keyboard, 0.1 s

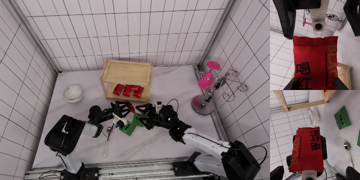R 20 763 362, -83 31 45, 19 93 -31, 91. L -42 775 409, 93 -4 37, 16 95 -29, 50. Camera 948, 0 83 56, 100 1 0

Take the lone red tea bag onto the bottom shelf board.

R> a7 f4 w4 L> x14
